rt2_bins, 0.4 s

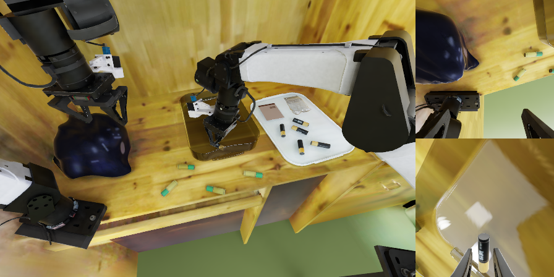R 268 59 29, -13 23 -96, 89 -41 -21, 26. L 159 279 201, -1 0 -100, -1 -100 0, 85. Camera -77 -5 439, 64 17 -75, 17 -98 -7

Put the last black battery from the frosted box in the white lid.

0 128 128 128 128 128 128 181 128 128 128 128 128 128 25
